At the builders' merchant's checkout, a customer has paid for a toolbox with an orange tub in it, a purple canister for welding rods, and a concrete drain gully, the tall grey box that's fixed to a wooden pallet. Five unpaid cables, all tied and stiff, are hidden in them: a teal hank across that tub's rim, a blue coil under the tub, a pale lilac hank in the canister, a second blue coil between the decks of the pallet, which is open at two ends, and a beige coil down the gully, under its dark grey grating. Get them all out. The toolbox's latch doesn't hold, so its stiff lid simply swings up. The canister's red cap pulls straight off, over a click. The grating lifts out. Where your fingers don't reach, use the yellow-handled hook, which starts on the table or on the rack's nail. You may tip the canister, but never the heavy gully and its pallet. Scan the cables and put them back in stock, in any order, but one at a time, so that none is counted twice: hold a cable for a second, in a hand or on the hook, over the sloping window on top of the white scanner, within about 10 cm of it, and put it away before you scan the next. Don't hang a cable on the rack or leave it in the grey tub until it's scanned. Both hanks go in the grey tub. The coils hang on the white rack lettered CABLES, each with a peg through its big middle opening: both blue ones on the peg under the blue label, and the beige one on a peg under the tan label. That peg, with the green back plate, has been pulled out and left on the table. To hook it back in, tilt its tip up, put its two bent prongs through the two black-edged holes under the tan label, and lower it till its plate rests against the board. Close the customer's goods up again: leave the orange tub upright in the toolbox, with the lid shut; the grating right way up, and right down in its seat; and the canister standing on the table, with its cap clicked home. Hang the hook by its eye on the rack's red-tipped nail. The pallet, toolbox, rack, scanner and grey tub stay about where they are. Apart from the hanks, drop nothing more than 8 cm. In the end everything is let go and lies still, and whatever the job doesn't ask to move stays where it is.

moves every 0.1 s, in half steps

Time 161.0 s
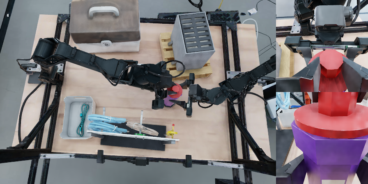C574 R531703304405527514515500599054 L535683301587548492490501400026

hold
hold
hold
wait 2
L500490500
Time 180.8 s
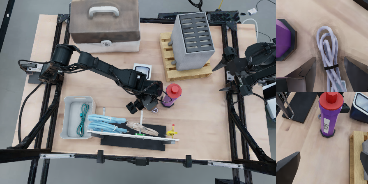C574 R571677310436575485478501598076 L510732296537589473422514440037

L502510498
L502524500
L504514500
hold
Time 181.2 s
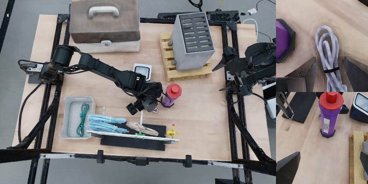C574 R571677310436575485478501598076 L511734296538588473422515440037

L500502500502500500463
L498502500502500502463
L500500500500500500476
L502500500500500500478
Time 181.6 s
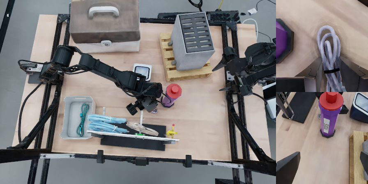C574 R571677310436575485478501598076 L510735296538589473422515440023

L500500500500500500478
L500500500500500500478
hold
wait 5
L483464513500498500490
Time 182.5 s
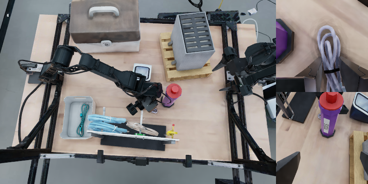C574 R571677310436575485478501598076 L510734296538589473422515440023

L469424528502494500490
L472400541504484500490
L478400545504476500490
L483408557504468500490
